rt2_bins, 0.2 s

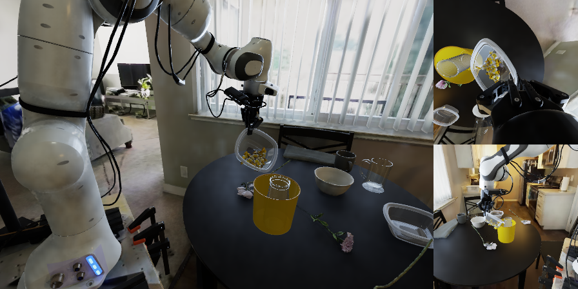R 625 94 306, 2 13 -99, 18 97 14, 14. Camera 59 -512 608, 51 76 -40, 83 -56 0

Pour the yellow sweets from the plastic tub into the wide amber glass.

0 128 128 128 128 128 128 255
